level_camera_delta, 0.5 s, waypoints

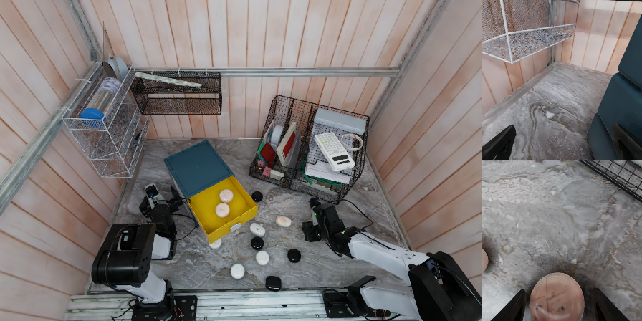R 275 870 378, -10 82 56, 98 -1 18, 66. L -312 778 468, -40 15 90, 91 -7 41, 97. Camera 888, 0 78 63, 100 0 0

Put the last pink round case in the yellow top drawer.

R496503499499498503487 L500500500
